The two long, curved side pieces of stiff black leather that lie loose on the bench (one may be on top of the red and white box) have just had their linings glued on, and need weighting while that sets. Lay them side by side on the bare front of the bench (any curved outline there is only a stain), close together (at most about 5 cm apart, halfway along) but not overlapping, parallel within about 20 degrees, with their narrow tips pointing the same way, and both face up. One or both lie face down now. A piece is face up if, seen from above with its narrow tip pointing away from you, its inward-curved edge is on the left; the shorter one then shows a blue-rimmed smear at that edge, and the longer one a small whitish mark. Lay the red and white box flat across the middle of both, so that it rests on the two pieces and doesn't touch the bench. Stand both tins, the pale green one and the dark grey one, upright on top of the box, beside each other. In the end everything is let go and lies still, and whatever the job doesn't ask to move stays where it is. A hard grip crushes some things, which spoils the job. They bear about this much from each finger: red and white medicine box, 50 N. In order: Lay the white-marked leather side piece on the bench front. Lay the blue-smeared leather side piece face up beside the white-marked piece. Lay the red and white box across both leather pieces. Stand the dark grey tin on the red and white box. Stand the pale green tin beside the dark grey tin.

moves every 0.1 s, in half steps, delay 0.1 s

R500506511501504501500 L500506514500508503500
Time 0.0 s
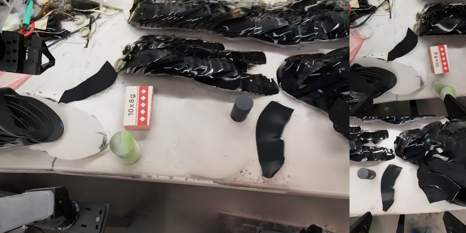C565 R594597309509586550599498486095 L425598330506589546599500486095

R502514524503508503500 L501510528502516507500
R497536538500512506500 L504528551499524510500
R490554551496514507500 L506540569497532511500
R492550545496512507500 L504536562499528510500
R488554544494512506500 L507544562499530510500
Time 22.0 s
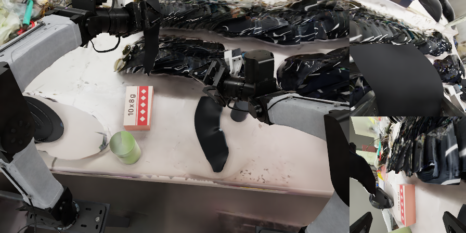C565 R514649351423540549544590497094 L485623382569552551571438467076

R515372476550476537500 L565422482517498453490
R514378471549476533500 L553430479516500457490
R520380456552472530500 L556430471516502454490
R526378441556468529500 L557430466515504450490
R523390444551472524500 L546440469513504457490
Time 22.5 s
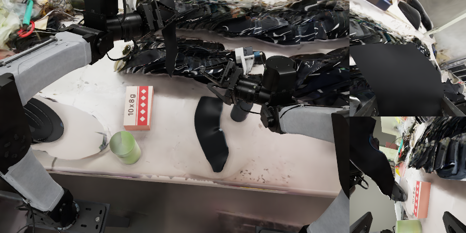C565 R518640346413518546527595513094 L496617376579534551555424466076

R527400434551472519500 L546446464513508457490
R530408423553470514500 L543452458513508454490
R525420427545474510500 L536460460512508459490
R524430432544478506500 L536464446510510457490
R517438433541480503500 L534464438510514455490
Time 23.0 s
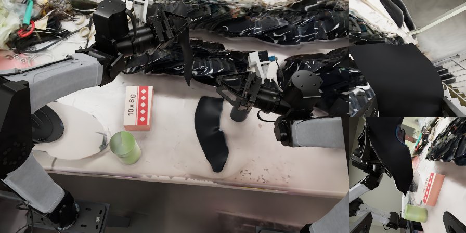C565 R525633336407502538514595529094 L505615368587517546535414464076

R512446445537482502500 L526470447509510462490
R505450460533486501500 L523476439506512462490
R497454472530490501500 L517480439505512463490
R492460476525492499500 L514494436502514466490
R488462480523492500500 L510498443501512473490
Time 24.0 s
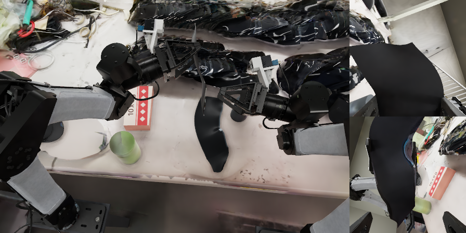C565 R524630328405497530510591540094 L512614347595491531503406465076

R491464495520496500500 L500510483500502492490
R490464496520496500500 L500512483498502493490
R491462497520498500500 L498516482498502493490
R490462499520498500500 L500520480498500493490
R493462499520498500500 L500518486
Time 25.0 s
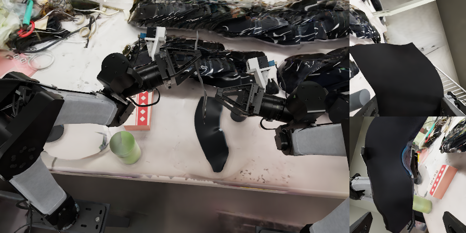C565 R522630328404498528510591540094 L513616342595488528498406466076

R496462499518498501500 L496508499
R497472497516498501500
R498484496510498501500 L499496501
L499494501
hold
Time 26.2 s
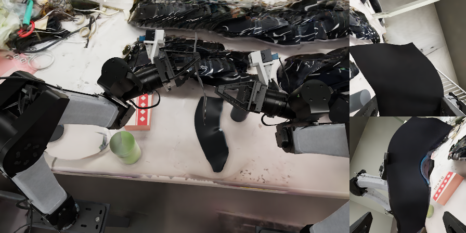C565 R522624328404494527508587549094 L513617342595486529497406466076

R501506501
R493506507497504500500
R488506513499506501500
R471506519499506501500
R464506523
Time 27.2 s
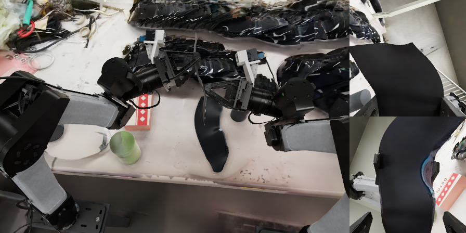C565 R514624329404493526507587548094 L513617342595486529497406466076

R483502514
R485502513
R486502514503504500500
R483500514
R488500513
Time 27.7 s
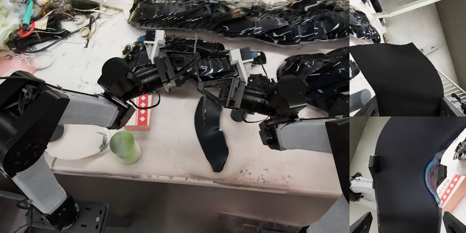C565 R510624330404494526507588548094 L513617342595487529497406466076

R493496510
R499496510
R502496510
R500496508
R500496508
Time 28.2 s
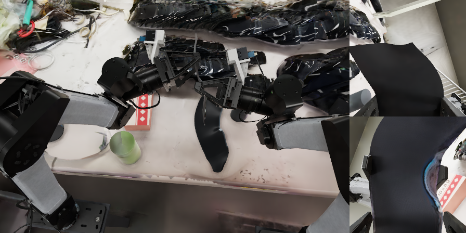C565 R509625330404493526507588548094 L513617342595487529497406466076

R500498508
R500500506
hold
hold
hold
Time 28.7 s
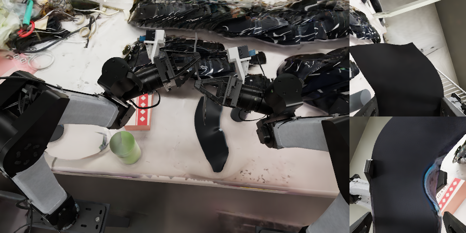C565 R509624332404493528508587550094 L513617342595487529497406466076

hold
hold
R500500500499498499460
R500500500499498499460
R500500500499500499476
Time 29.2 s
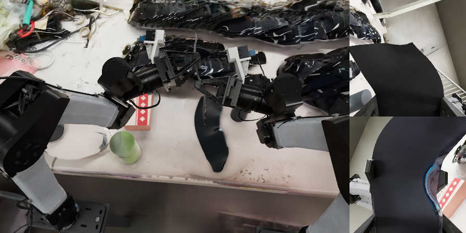C565 R509624332404493528508587549073 L513617343595487529498406466076

R500502497500500500481 L500496497
R500502497500500500481 L500496497
R500502497500500500481 L500496497
L500496497
L500496497
L500496497
L500496497
L500496497
L500496497
L500496497
L500496497
L500496497
L500496497
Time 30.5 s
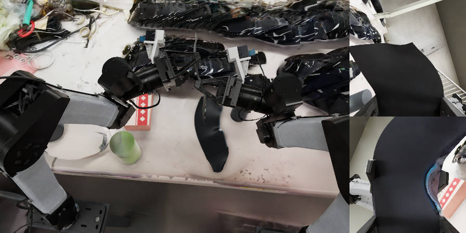C565 R509624332404493528508587549070 L513617343595487529498406466076

L499496499
L499496499
hold
L499496499500502500519
L499496499500500500519
L500494497501502499516
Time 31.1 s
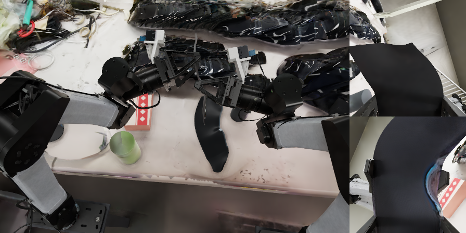C565 R509624332404493528508587549070 L513617342595487529497406466086

R501496501 L500496497
R501494501 L490500493
R501496501500498500490 L480504489501502501500
R507500504496500499490 L459518491497500506500
R514506508491504497490 L442528497495496509500
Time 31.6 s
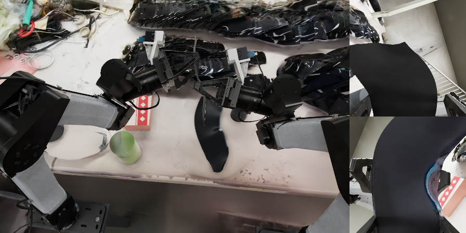C565 R509625331404494527508587548070 L512617341595486528496406466094

R515506525484510496490 L435544521488486516500
R512504537481516493490 L437556537483480520500
R512496534487514496490 L461548529486484520500
R500478547490518493490 L471562544482480527500
R487466554488522489490 L477570558478476534500
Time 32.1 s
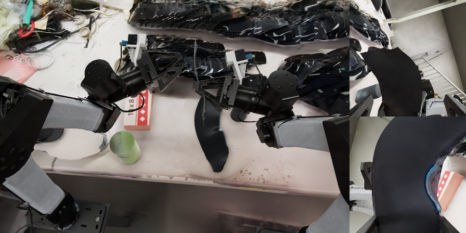C565 R510630334405501531513592537070 L502621344593493536504404471094

R488462547493520490490 L481562554482478530500
R478460540491520486490 L477560564482476533500
R470468537487520482490 L473564566481474540500
R464468538485522475490 L466568570480472547500
R464466532487524471490 L456572566478470551500
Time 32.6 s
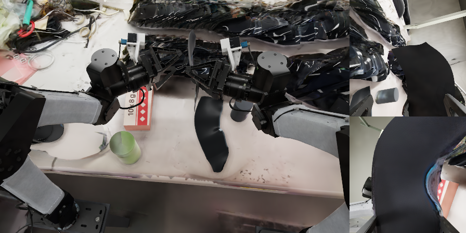C565 R505626342409512540524593527070 L500630353588512546522404481094

R468482522485524464490 L449576551477472556500
R473502516484524459490 L441582541474474559500
R477528506483522454490 L437580528473478560500
R482546499483520448490 L432576518472482561500
R487554490486516445490 L427570504472486561500
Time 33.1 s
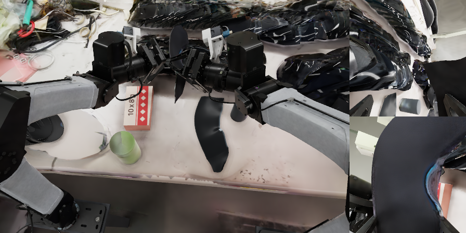C565 R496626345419536547547587515070 L493638363574539555549413496094

R491558486488512444490 L421566493470488563500
R498562484489510442490 L416560481470492563500
R501566479489506439490 L413554472470494563500
R505570469490502438490 L414538465472498561500
R508572463490500438490 L414524462473500557500
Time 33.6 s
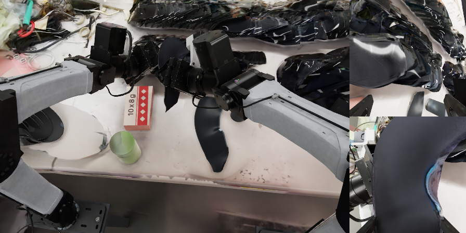C565 R492633342437561548573568509070 L482647363553568551575434511094

R515580456490498438490 L420510459476502551500
R519592452490496438490 L426500459477504547500
R529608444487494435490 L433492460480506541500
R537620441484492432490 L438482463482506536500
R540616438484488432490 L447476463485508530500
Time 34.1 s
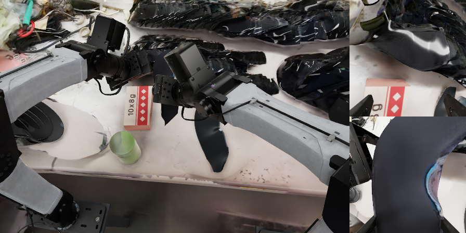C565 R491642336458577548590542511070 L470652357530587539590461518094

R545614438486488431490 L451472464485508527500
R541582454496488441490 L447490457481506529500
R537562464503490448490 L444504452477506530500
R532560472503492456490 L442506450477506530500
R529564478502494463490 L444502452478506529500
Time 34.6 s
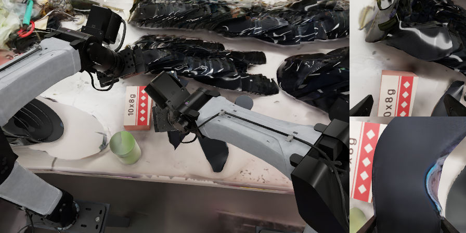C565 R494659325482590540597510520070 L465647354522591535595471515094

R528566485501496473490 L447496454481504526500
R525566491500498480490 L448494456479504524500
R520552497501500487490 L452492457481504523500
R511542503503502491490 L454492459481506523500
R509526505503502494490 L455496457482506522500
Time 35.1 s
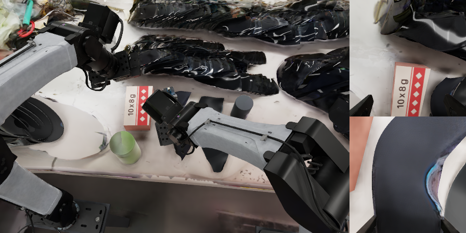C565 R497671321493592538597497524070 L460646350514595529597481515094

R506518506504502496490 L454496456482506522500
R507512504 L454494459482504522500
R509510503 L455490460482504522500
R509510503 L458488463485504519500
R507508501 L460490464483504517500
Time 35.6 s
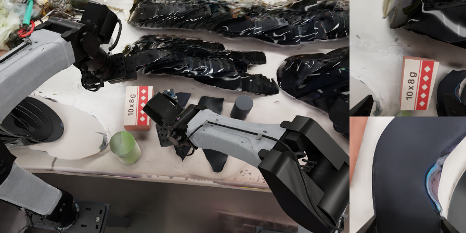C565 R497673321494592538597497524070 L457645347508597524599489513094

R507508501 L464494468486502514500
R507508501 L468494472488502513500
R507508501501502496517 L473498474489502512500
R507508501500502497517 L474498475487502510500
R507506498498502496514 L475498476487500510500
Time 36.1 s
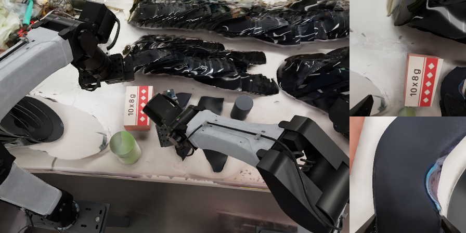C565 R498673321495592539597495524079 L455644346506597523599491512094

R507504496 L475498476489500509500
R510492493496502496500 L480500478489500509500
R514482488494502494500 L484502479490502507500
R511454488494502494500 L490500485493502504500
R508430491494502494500 L494500492
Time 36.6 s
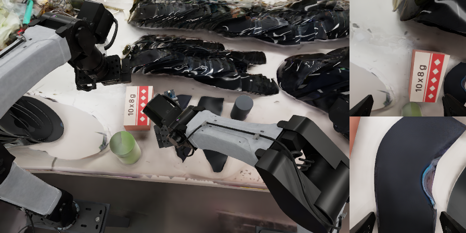C565 R499674321497592539597493523086 L453643343502598519599496512094

R506428494
R499420501502500504500
R499420501503500506500
R494420503504500507500
R492422506506502508500
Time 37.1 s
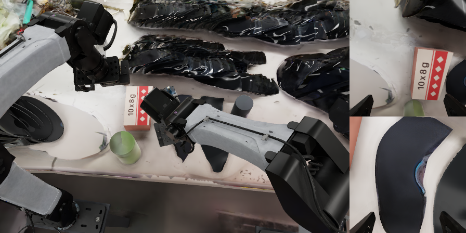C565 R500667320500593536597491524086 L452644342501599517599497511094

R493428504504502507500
R494438503504502507500
R494440503504500507500
R494442503504500507500
R493438504506500508500
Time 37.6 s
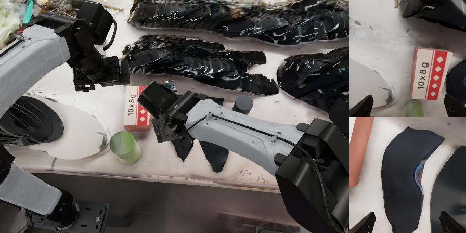C565 R499663321500593536597491523086 L452643342501598517599497511094

R492436506507502510500
R492438506507502510500
R493444504506502508500
R493450504506500508500
R494454503506500508500
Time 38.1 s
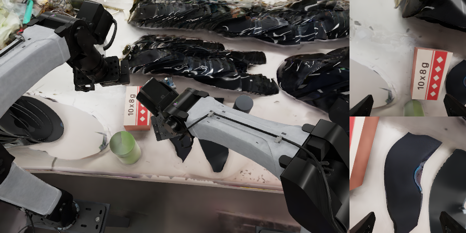C565 R498660321499593537597491523086 L452643343502598518599496511094

R494454503506500508500
R496454502506502508500
R494460503504502507500
R494474503
R497492500
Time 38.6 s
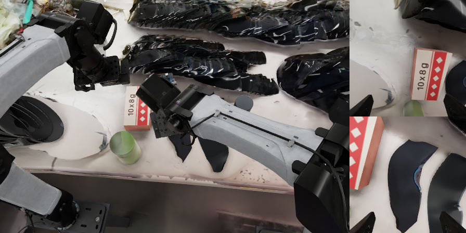C565 R498654322496592540597494523086 L452643343502598518599496511094

R503506497
R503508497
R501506499
R501506499
R501506499
R501506499
R501506499
R500506500
R501506499
R511504503497502500496 L510506498
R523504505494504500500 L520512497500502503500
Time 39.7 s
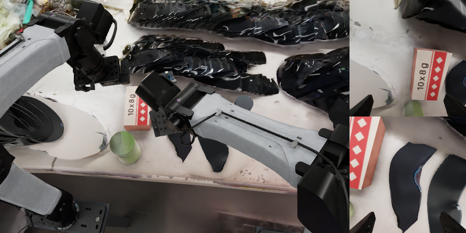C565 R498653322496592540597494522086 L452643343502598518599496511094

R548500513493512499500 L531520494500506503500
R570496520492518500500 L537528488499506504500
R588488526492524500500 L532534487496506507500
R592480525493526502500 L525536485495504509500
R584476519494524503500 L520534488495502509500
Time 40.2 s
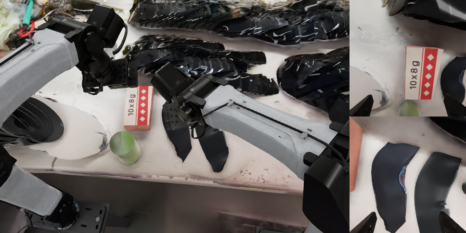C565 R508654326501593536599494513083 L458644341503598519600496506094

R585478512494524503500 L514538488493502507500
R588482510493524502500 L513540490492502509500
R586484508492524503500 L511540488492502509500
R589482505492524503500 L514538488493502510500
R585482501493524504500 L512538487493502510500
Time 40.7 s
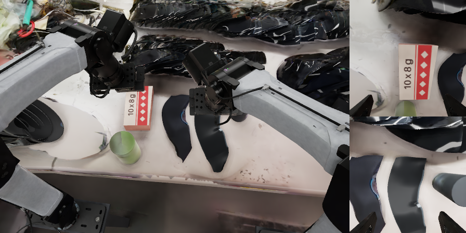C565 R525650330505594533600496496083 L462646340503598518600496503094

R578484497494522503500 L511536488495502509500
R558488495494516503500 L505536489495500509500
R547490492496512502500 L504534490495500509500
R541492492496512502500 L504532490493500510500
R539492494497512503500 L504532490493500510500
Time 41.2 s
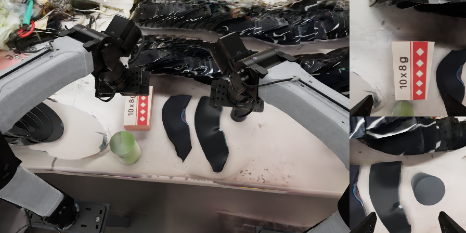C565 R538648331508595530599496484083 L465648338503598518600497501094

R537490494497510503500 L503532491493500510500
R531492494497508503500 L501530493495500509500
R524492492497506503500 L500528492495500509500
R523494494499506501500 L501530490495500509500
R523494494499506501500 L503532489493502510500
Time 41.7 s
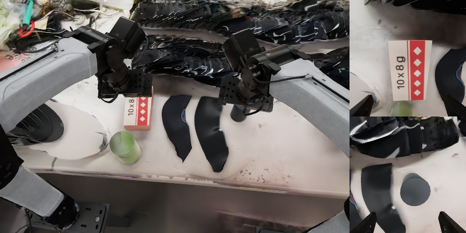C565 R543647331509595529598497478083 L466649338502598518600498500094

R525492494499506501500 L504534487493502510500
R523492494499506501500 L503534489493502510500
R518492493 L500532489495500509500
R513494493 L496530490495500509500
R508496494 L494528492495498509500
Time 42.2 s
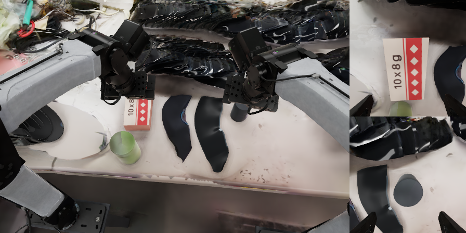C565 R546647331510595528597497476083 L468650337502598517600499498094

R508496494 L494524494495498509500
R508496494 L494524494495498509500
R508496494 L494524494495498509500
R506496494 L496522493494500506500
R503498497 L496516496496500504500
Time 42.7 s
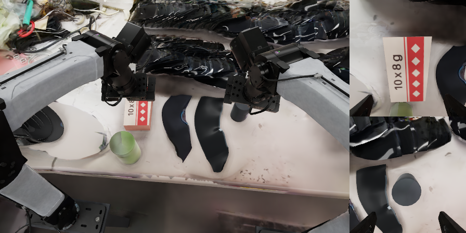C565 R547646331510595528597497475083 L467652336500599516600501498094

L497506497
hold
hold
hold
R497506509504500501500 L506506506501500499500
R495512517506500503500 L510510513506500497500
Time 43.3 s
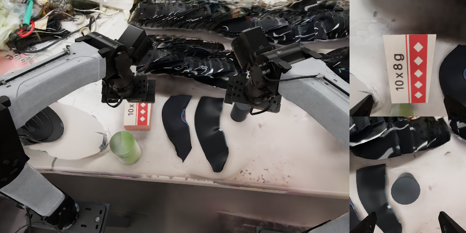C565 R547646330510596528597497475083 L467654336498599515600502498094

R495530523506500503500 L510528515
R495542531509500503500 L509544514
R496558530504500501500 L506554511
R496570530 L505556513501498499500
R496572530 L505548513
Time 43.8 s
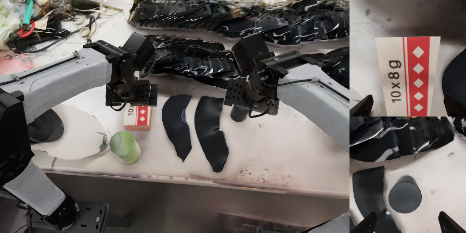C565 R548651332509595529596499474083 L468661337498599515600502498094

R499570524499498499500 L505542515
R499554521 L502536513503498497500
R498542520 L500534511
R498530517 L500526508501500499500
R496524513 L500520506
